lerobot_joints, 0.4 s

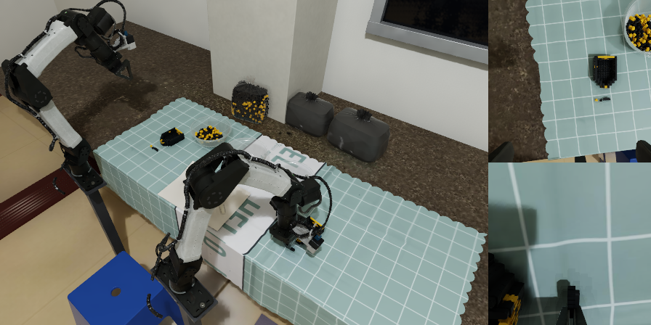R joints -17 108 67 -48 11 68, 309 -438 24, -4 -19 -98, -100 -8 5, 4. L joints 14 77 98 -84 7 11, 274 356 310, 46 -1 -89, 2 -100 2, 94. Camera -197 -759 921, 51 52 -69, 71 -70 0
{"right_j1.pos": -16.7, "right_j2.pos": 108.2, "right_j3.pos": 67.3, "right_j4.pos": -47.9, "right_j5.pos": 11.2, "right_j6.pos": 68.4, "right_grip.pos": 4, "left_j1.pos": 13.6, "left_j2.pos": 77.4, "left_j3.pos": 97.6, "left_j4.pos": -84.0, "left_j5.pos": 6.9, "left_j6.pos": 10.8, "left_grip.pos": 100}

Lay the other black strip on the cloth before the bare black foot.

{"right_j1.pos": -16.5, "right_j2.pos": 110.7, "right_j3.pos": 67.8, "right_j4.pos": -47.9, "right_j5.pos": 11.2, "right_j6.pos": 68.6, "right_grip.pos": 0, "left_j1.pos": 13.6, "left_j2.pos": 77.4, "left_j3.pos": 97.6, "left_j4.pos": -84.0, "left_j5.pos": 6.9, "left_j6.pos": 10.8, "left_grip.pos": 100}
